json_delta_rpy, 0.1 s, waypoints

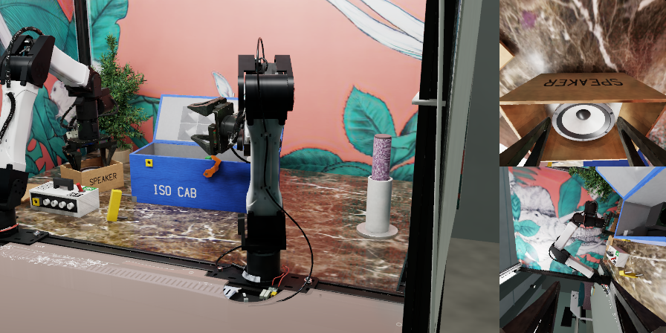R 244 -53 238, 18 98 3, 18 -1 -98, 69. L 373 325 56, 2 -1 -100, 92 -38 2, 91. Camera -973 -642 518, 90 34 -27, 35 -94 0

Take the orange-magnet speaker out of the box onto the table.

{"right": {"position": {"x": -0.1, "y": 0.0, "z": 0.2}, "rotation": {"roll": 0.0, "pitch": -0.5, "yaw": -0.5}, "grip": 0.75}, "left": {"position": {"x": -1.7, "y": -0.7, "z": -6.1}, "rotation": {"roll": -0.1, "pitch": 0.5, "yaw": 0.0}, "grip": 1.00}}
